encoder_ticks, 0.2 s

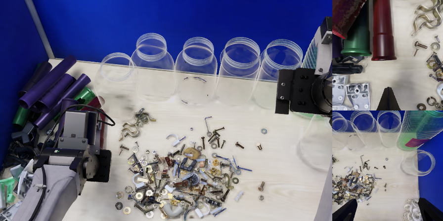R joints -13 77 100 -84 -5 -12, 280 -210 318, 49 -1 -87, 0 -100 1, 92. L joints 4 57 27 -36 -3 1, 217 196 54, 40 9 -91, 9 -99 -5, 0. Camera -86 -17 811, 53 8 -85, 14 -99 0
1905,2925,3185,1095,1991,1915,92,2095,2696,2360,1644,2017,2054,0

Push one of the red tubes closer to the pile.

1905,2925,3185,1095,1991,1915,92,2083,2734,2331,1745,1977,2033,0
